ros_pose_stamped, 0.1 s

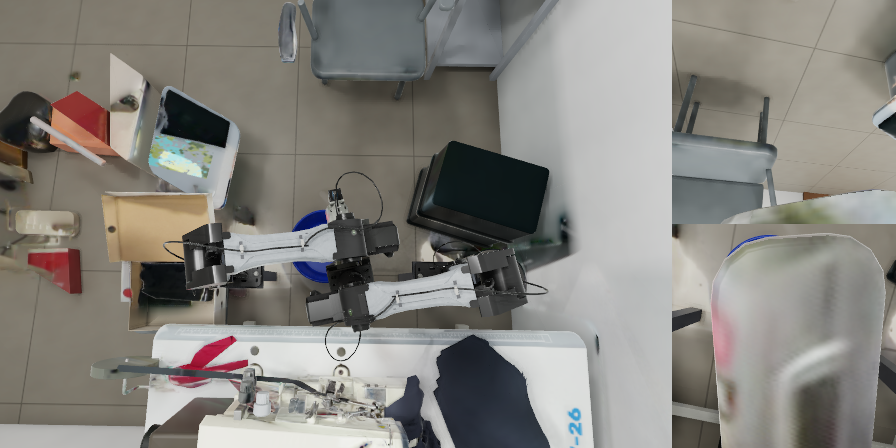R -93 6 840, -23 -6 -97, -22 98 -1, 87. L -29 23 821, -52 -8 -85, 21 -98 -4, 56. Camera 18 -6 1705, -16 0 -99, -2 100 0
right_pose: {position: {x: -0.0934, y: 0.0055, z: 0.8404}, orientation: {x: 0.108, y: -0.987, z: 0.015, w: 0.117}}
right_gripper: {position: 0.0869}
left_pose: {position: {x: -0.0290, y: 0.0227, z: 0.8211}, orientation: {x: 0.956, y: 0.109, z: -0.273, w: 0.009}}
left_gripper: {position: 0.0564}

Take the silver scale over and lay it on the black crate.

right_pose: {position: {x: -0.1159, y: 0.0036, z: 0.8735}, orientation: {x: 0.105, y: -0.987, z: 0.016, w: 0.117}}
right_gripper: {position: 0.0875}
left_pose: {position: {x: -0.0281, y: 0.0206, z: 0.8239}, orientation: {x: 0.956, y: 0.107, z: -0.273, w: 0.015}}
left_gripper: {position: 0.0462}
